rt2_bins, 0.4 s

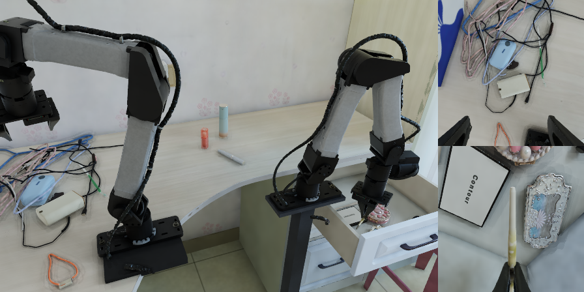R -45 -423 -79, -2 4 -100, -86 -51 0, 6. L 147 426 263, 47 11 -87, 24 -97 1, 81. Camera -614 244 605, 82 -29 -50, -33 -94 0

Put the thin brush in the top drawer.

0 131 141 88 139 124 128 252 128 128 128 128 128 128 30
